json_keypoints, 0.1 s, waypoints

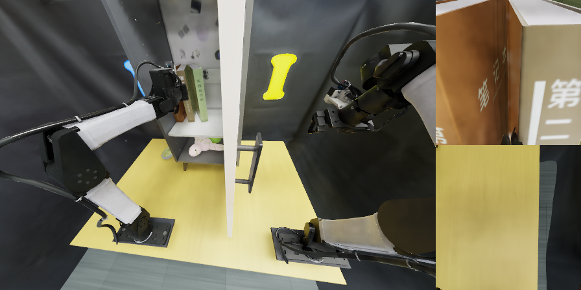R 278 -355 439, 49 0 -87, 1 -100 1, 92. L 504 224 522, 98 16 -9, 16 -99 0, 0. Camera -98 -32 707, 73 11 -67, 9 -99 -6
{"right": {"points": [219.0, -355.0, 543.3, 277.0, -299.4, 438.1, 278.6, -411.2, 439.3]}, "left": {"points": [385.6, 205.1, 532.0, 505.2, 214.4, 521.7, 502.0, 234.1, 521.7]}}

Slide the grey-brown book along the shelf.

{"right": {"points": [218.9, -355.0, 543.6, 277.1, -299.4, 438.4, 278.6, -411.2, 439.6]}, "left": {"points": [386.0, 194.6, 537.5, 506.2, 193.1, 529.2, 504.7, 213.6, 529.3]}}
